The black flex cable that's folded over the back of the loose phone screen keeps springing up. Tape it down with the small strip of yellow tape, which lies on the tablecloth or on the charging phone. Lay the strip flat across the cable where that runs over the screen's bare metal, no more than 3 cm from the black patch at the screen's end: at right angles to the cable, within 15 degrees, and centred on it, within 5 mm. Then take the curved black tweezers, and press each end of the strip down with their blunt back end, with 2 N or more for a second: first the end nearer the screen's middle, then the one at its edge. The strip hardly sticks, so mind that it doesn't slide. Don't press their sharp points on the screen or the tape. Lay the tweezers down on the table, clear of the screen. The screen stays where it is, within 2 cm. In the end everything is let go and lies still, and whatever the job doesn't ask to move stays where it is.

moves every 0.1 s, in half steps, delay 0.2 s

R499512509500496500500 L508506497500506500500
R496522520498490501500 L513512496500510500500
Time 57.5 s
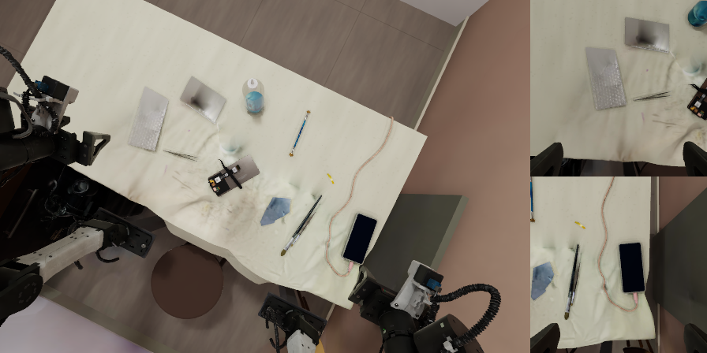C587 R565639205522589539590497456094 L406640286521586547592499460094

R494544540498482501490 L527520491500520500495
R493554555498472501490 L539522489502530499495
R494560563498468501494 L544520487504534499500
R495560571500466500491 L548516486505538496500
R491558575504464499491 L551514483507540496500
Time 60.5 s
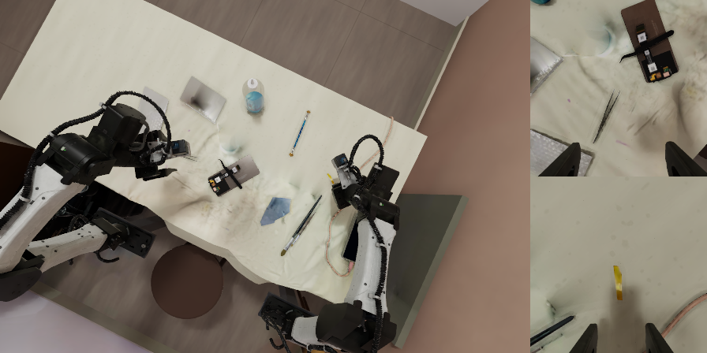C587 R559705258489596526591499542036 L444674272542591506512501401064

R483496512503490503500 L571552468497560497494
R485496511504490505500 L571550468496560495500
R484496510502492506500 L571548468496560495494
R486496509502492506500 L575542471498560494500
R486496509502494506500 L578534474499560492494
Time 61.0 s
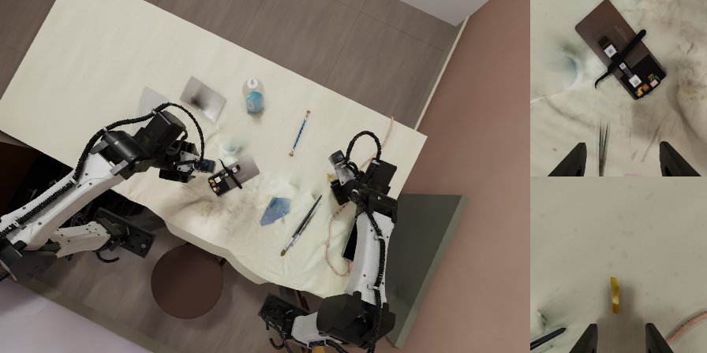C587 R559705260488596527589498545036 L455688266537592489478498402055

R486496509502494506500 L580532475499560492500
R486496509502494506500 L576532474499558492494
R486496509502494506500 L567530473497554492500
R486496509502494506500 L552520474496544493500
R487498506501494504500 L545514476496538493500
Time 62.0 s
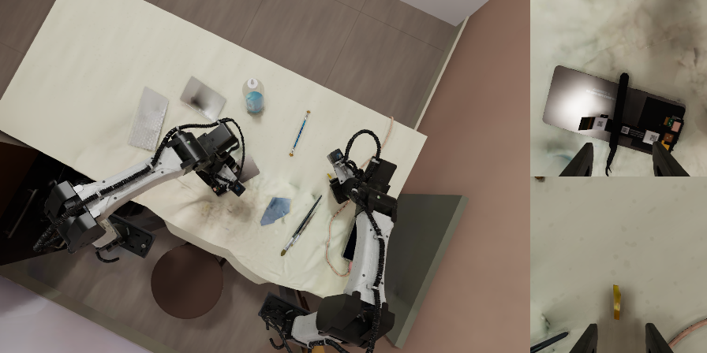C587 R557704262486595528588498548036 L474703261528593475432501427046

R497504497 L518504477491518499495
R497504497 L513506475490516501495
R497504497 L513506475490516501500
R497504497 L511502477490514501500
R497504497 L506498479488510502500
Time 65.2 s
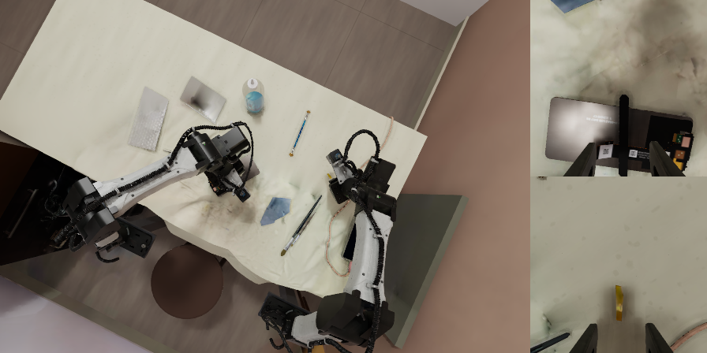C587 R557705261486595528588499548036 L478704258526592469423500436042

L510506511511502484500
L508508510508500487500
L508502510507500489500
L510496509507500489500
L504500507504500492500
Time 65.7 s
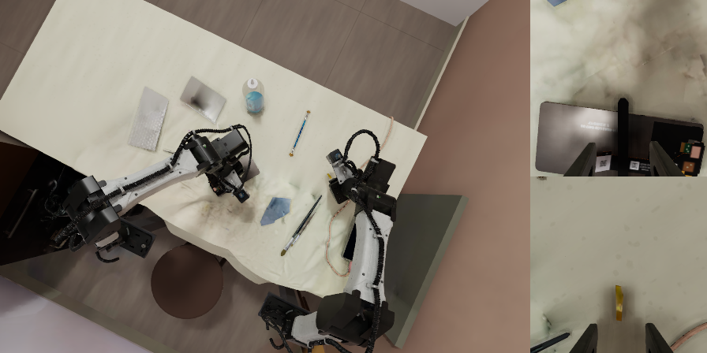C587 R557705261486595528588499548036 L478709258527592470423502437042

L501506504503500495500
L499510503501500497500
L497516503500498500500
L494522502
L494526500499498503500
L494530500
L492532501497498505500
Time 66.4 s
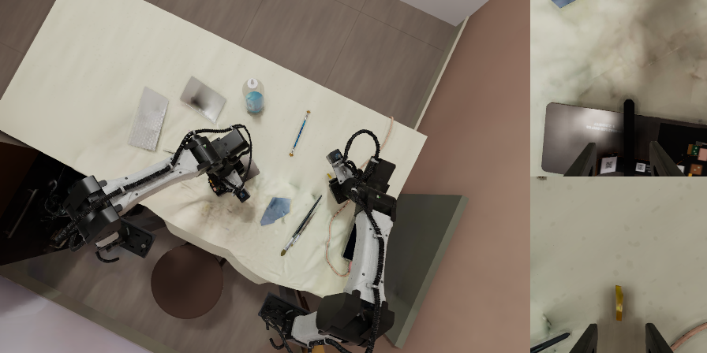C587 R557705261486595528588499548036 L479709258528591471422504437042

L494530500
L492530501497498505500
L492528501
L492526501497498503500
L492526501
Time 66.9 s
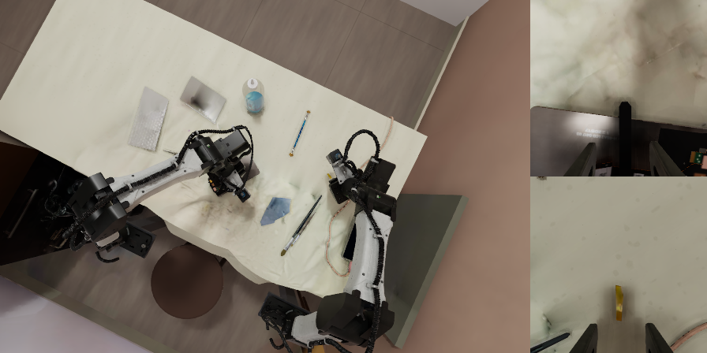C587 R557705261486595528588499548036 L478713257525592469422500437042

L491530499497498503500
L491528499497498503500
L491530499497498505500
L489536498496498506500
L500500500500500500500
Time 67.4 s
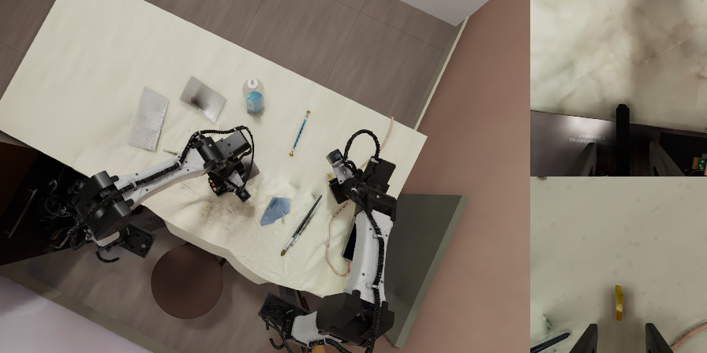C587 R557705261486595528588499548036 L478715257524591468422498437042

hold
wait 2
L498502501500500500474
L498502501500500500474
L498502501500500500470
L498502501500500500483
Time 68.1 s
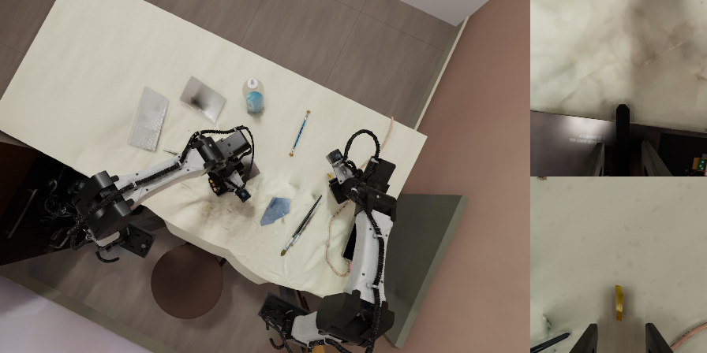C587 R557705261486595528588499548036 L478715257525591467422498437017

L498502501500500500491
L498502501500500500491
L498502501500500500491
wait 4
L498486501501500502491
L498470501503502503491
L484432495506504506491
L472396492511506507491
L450392483515508508491
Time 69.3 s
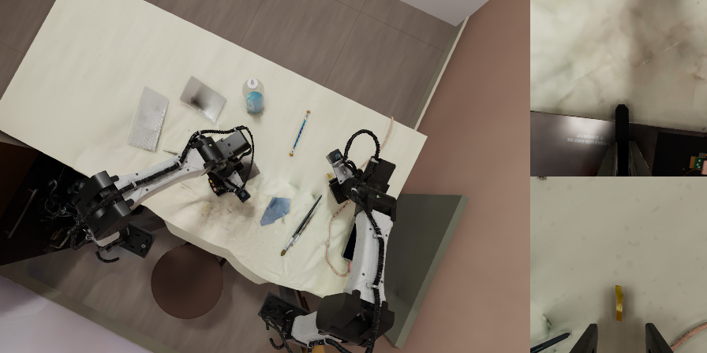C587 R557705261486595528588499548036 L477714257523591466422497438009

L432392479518508504491
L417410473519508506491
L425446477513506508491
L421464478512506511491
L416470477514506510491
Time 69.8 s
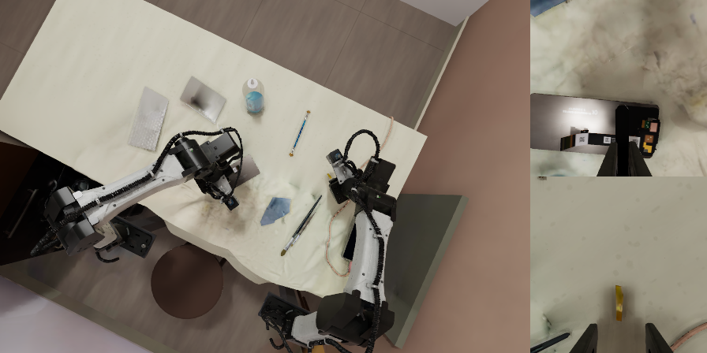C587 R557705261486595528588499548036 L468699252520593471420499441009

L404464473516506509491
L425462483516506505491
L425462485516506505491
L418468483515506508491
L403468476516506509491
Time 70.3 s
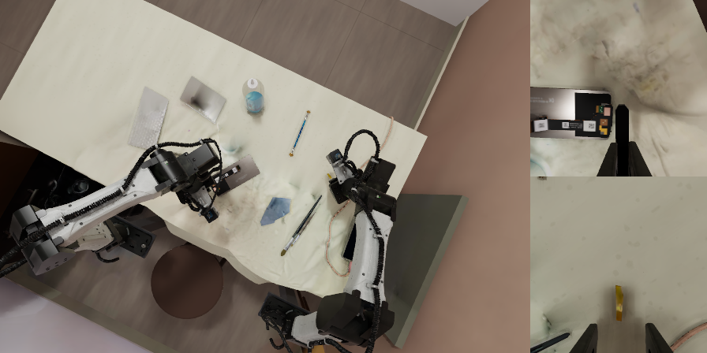C587 R557705261486595528588499548036 L455695247516595474417499444009

L420468483513504508491
L424470488513502506491
L429478490513502506491
L424482488511502509491
L433478489513502508491
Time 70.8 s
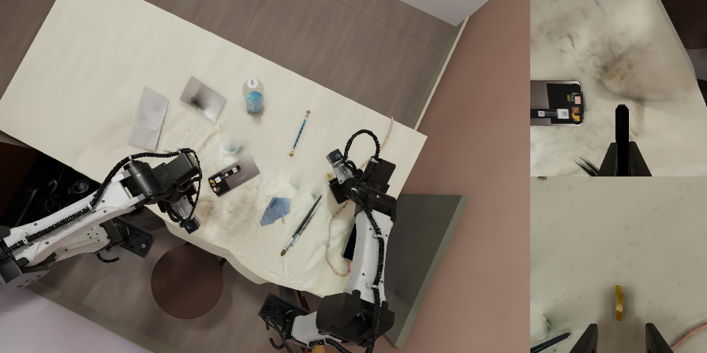C587 R557705261486595528588499548036 L443692242513596477415499447009

L442480492511502507491
L447484494511500507491
L453488497509500508491
L455488498509500508491
L457488498508500506491
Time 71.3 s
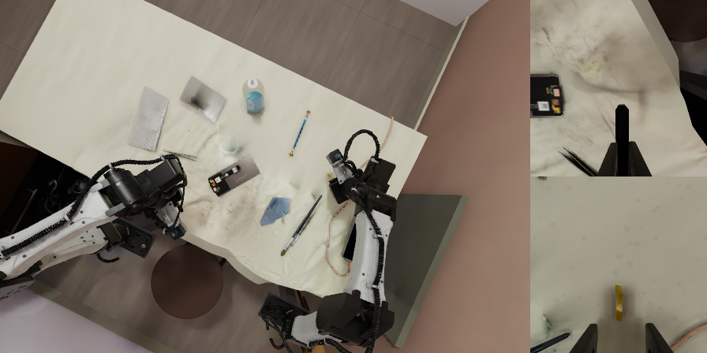C587 R557705261486595528588499548036 L436689240512597480415500448009

L457488498508500506491
L456488496508500506491
L463490498508500506491
L468492500508500506491
L473494503508498506491
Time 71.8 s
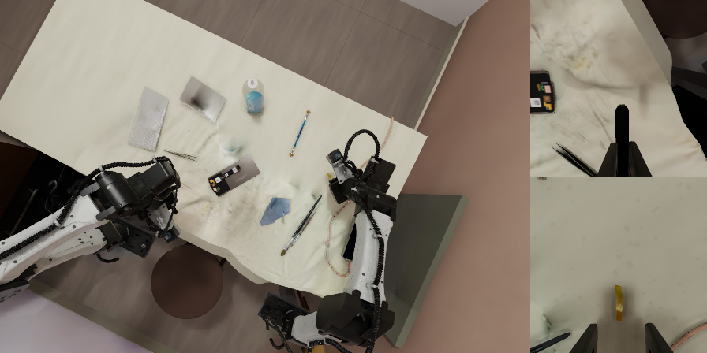C587 R557705261486595528588499548036 L432688239511597481414500449009

L475494502508498506491
L475494502508498506491
L475494502508498504491
L477494501508498504491
L477494501508498504491
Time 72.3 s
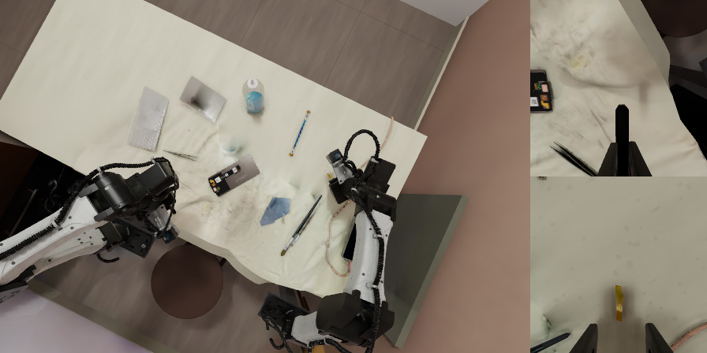C587 R557705261486595528588499548036 L432688239511598481414499449009

L478492503508498504491
L478492503508498504491
L478492503508498504491
L478492503508498504491
L478492503508498504491
L482494502506498504491
L485498501
L492502501
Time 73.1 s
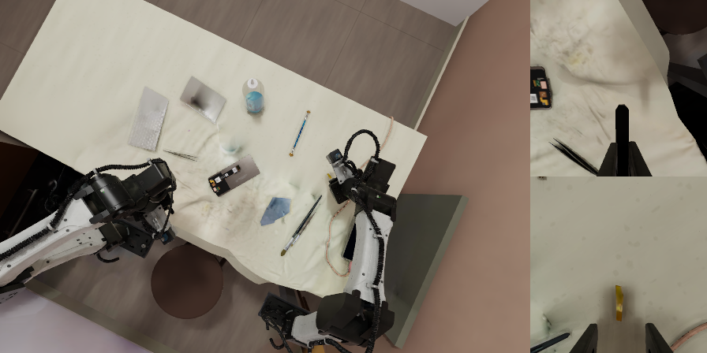C587 R557705261486595528588499548036 L430687239510598484414501449009

L496502501
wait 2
R499504504504500499500
R499508509506500498500
R496510508506500498500
R495514510508500497500
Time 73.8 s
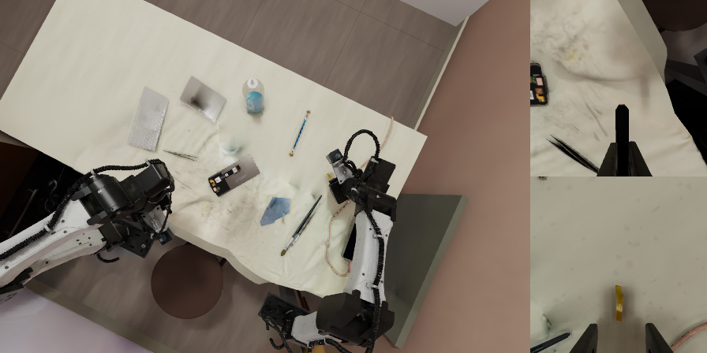C587 R557705262486595528588499548036 L429687239509598484414500449009

R492520507508500497500
R493522504
R496522501504502499500
R499516503
R499518498500502500500
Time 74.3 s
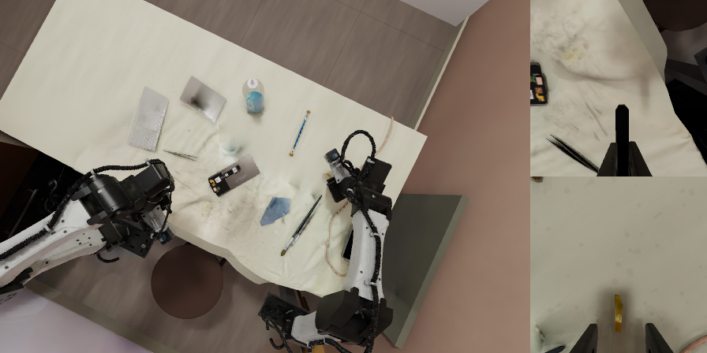C587 R556707263487594531587496549036 L429687239509598484414500449009

R498524494496502501500
R497528492
R497532491494502502500
R497532491494502502500
R497530491494502502500
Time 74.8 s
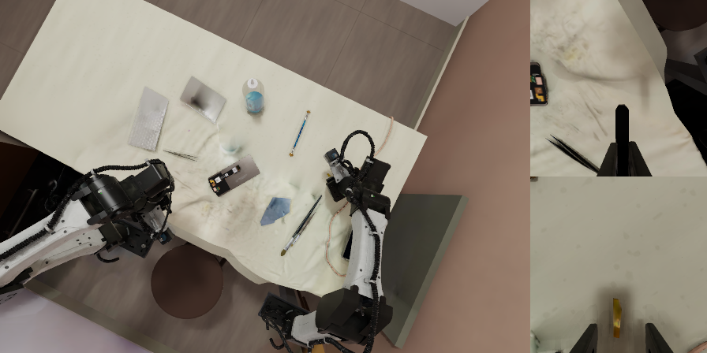C587 R556709263487594530587497549036 L429687239509598484414500449009

R497532491494502502500
R497534491494502502500
R497532491494502502500
R497532491494502502500
R496532489494502502500
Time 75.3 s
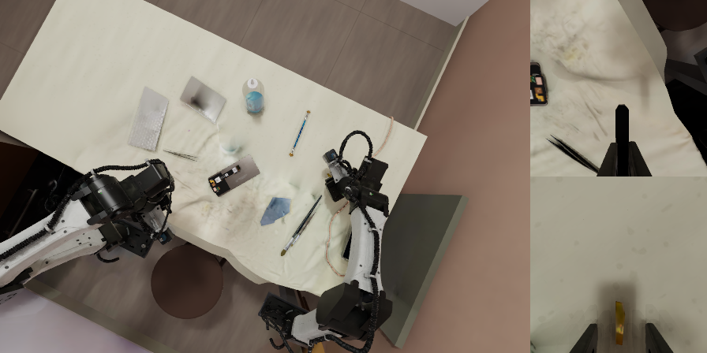C587 R556712263486595528587499549036 L429687239509598484414500449009

R494532489494502502500
R496532489492502503500
R496534487492502503500
R496534487492502503500
R500500500500500500500
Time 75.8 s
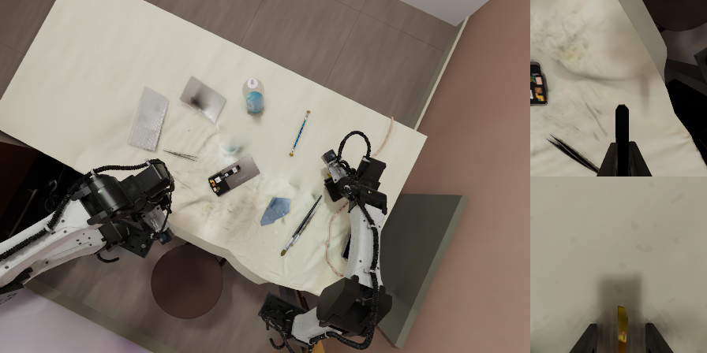C587 R556715262485595526587500549036 L429687239509598484414500449009

hold
R500498500
hold
R500500500500500500475
R500502500500500500475
R501502502500500500475
R501502502500500500487
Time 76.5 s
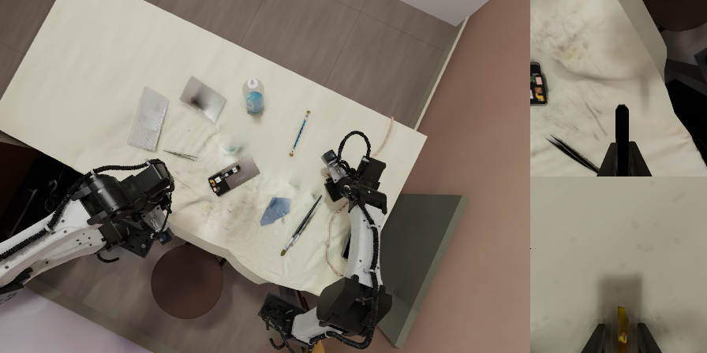C587 R556715262485595526587500549012 L429687239509598484414500449009

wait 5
R499488498
R499474498
R475444500
R449418500
R423422496
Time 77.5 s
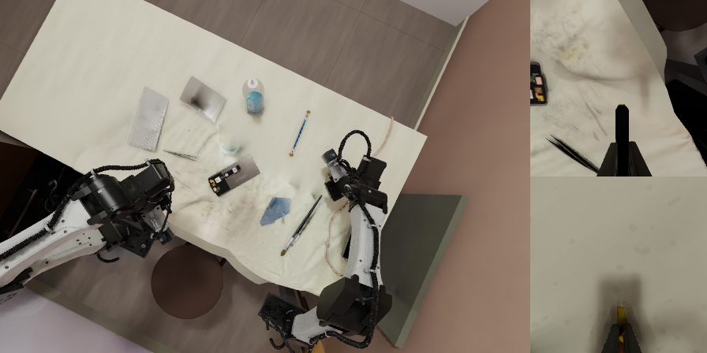C587 R556713263485595526587500549004 L429687239509598484414500449009

R412424496
R415430497505506496496
R448450490503510497496
R451468485501512496496
R448476484501514496496
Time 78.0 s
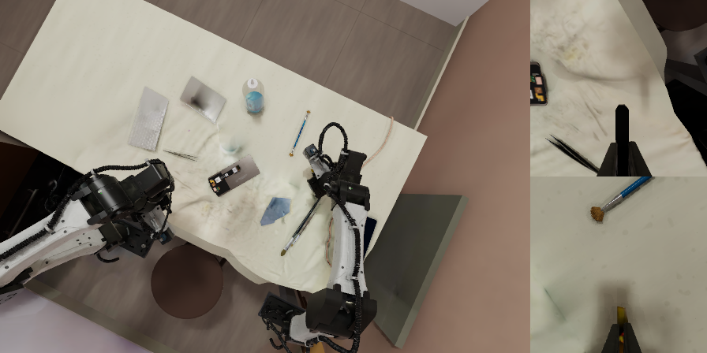C587 R537705265481595526584502555004 L429687239509598484414500449009

R436476486500514494496
R450468496506510494496
R451464504510510492496
R451464504510512492496
R440466503508514493496
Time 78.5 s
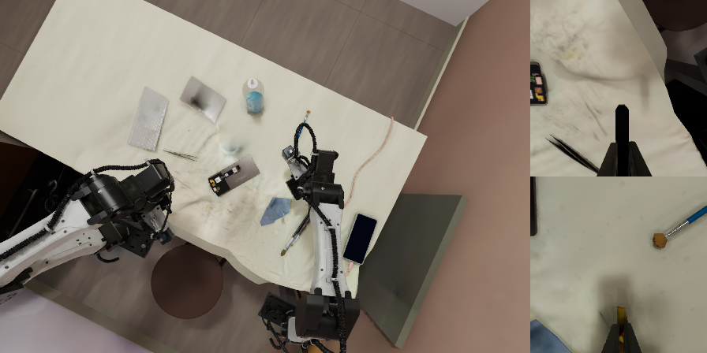C587 R523706263481596521583505555004 L429687239509598484414500449009

R453466503509512495496
R451466504511512494496
R451464506511514494496
R441464507511514494496
R456464506511512494496
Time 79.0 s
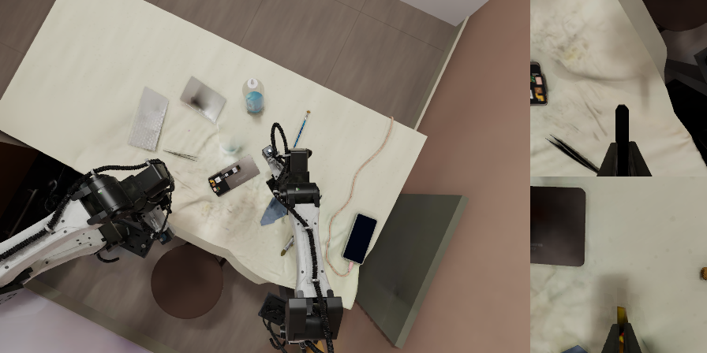C587 R510706263482596521584504554004 L429687239509598484414500449009

R451464510513512496496
R449462517513512496496
R439462520513514496496
R453462522513512496496
R449472519511512496496
